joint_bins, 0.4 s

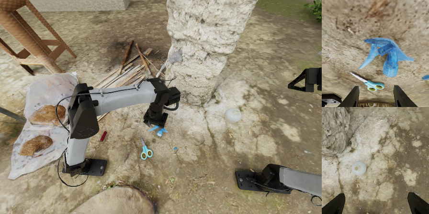R joints -14 77 99 -84 -6 -10, 275 -447 316, 48 0 -88, -2 -100 -1, 92. L joints -55 128 108 -82 7 -41, 201 76 71, -23 10 -97, -23 -97 -5, 52. Camera -24 8 622, 53 7 -84, 8 -100 -4

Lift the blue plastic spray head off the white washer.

128 128 128 128 128 128 255 127 129 121 136 129 127 143
